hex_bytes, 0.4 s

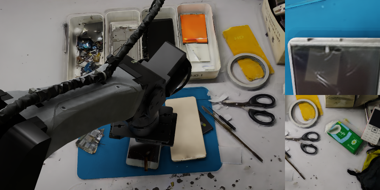R 286 382 272, 1 87 48, 100 0 -1, 93. L -24 672 278, 1 99 12, 99 1 -16, 75. Camera 704, -4 88 48, 100 4 0

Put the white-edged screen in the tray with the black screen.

8008008008008008000007FD803833800800800344
